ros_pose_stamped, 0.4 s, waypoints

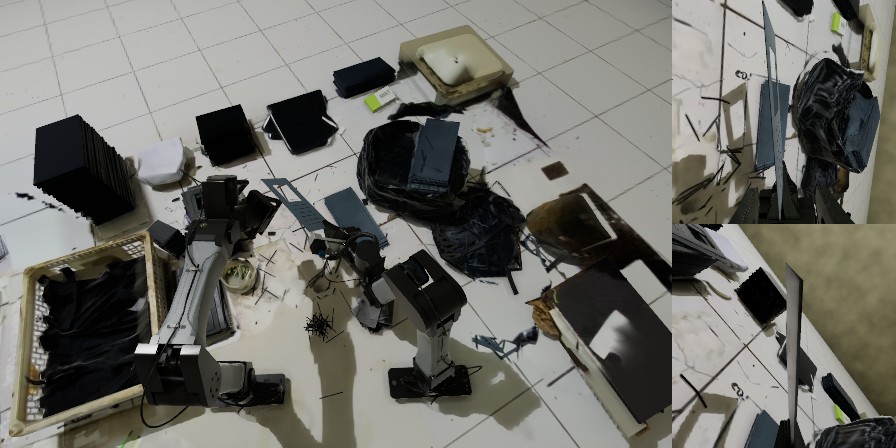R 394 12 150, 81 58 -3, 38 -50 78, 2. L 385 137 254, 62 -44 -65, 38 -55 74, 38. Camera -92 -11 987, 50 0 -87, -4 -100 -2
right_pose: {position: {x: 0.3941, y: 0.0120, z: 0.1499}, orientation: {x: 0.522, y: 0.492, z: 0.691, w: 0.095}}
right_gripper: {position: 0.0016}
left_pose: {position: {x: 0.3852, y: 0.1366, z: 0.2539}, orientation: {x: 0.849, y: 0.320, z: 0.234, w: 0.350}}
left_gripper: {position: 0.0378}

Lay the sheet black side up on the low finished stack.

right_pose: {position: {x: 0.3824, y: 0.0153, z: 0.1648}, orientation: {x: 0.530, y: 0.468, z: 0.703, w: 0.081}}
right_gripper: {position: 0.0000}
left_pose: {position: {x: 0.3851, y: 0.1367, z: 0.2540}, orientation: {x: 0.849, y: 0.320, z: 0.235, w: 0.349}}
left_gripper: {position: 0.0377}
